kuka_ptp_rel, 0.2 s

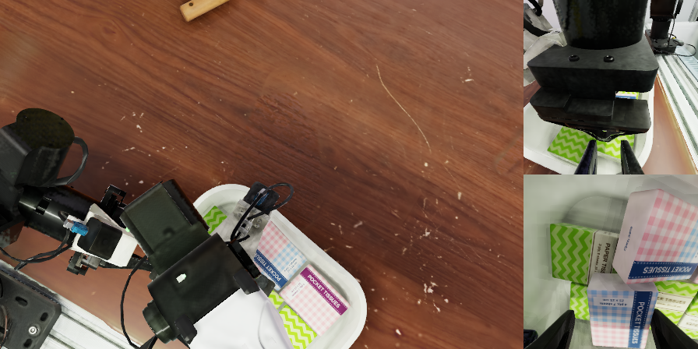R joints 66 114 85 -57 1 68, 157 53 60, 3 6 -100, -3 -100 -6, 67. L joints -12 65 6 10 66 50, 147 118 78, 8 -95 -31, -100 -6 -6, 20. Camera 161 -7 774, 18 10 -98, 49 -87 0

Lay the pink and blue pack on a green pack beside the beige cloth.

R: PTP_REL {A1 -0.03, A2 0.26, A3 -0.08, A4 -0.05, A5 -0.16, A6 -0.08}
R: GRIP(66.3)
L: PTP_REL {A1 0.01, A2 0.15, A3 0.02, A4 0.05, A5 0.02, A6 -0.02}
L: GRIP(20.4)
